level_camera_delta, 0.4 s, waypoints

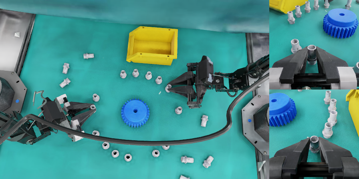R 137 765 302, -92 40 8, 9 1 100, 14. L -133 761 222, 85 23 47, 49 -1 -87, 13. Camera 801, 1 93 36, 100 -1 0

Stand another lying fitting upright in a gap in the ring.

R497497502501500501486 L501499502501499499487
